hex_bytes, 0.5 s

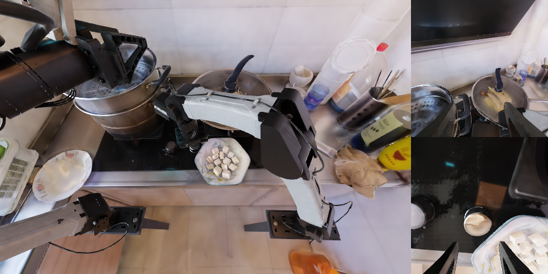R -49 504 291, 6 99 12, 97 -8 22, 54. L -138 128 281, 50 12 86, 86 1 -50, 64. Camera 569, -1 85 53, 100 1 0

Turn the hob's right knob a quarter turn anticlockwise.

8377FD91E8267A17C96B48008008008008008004D3
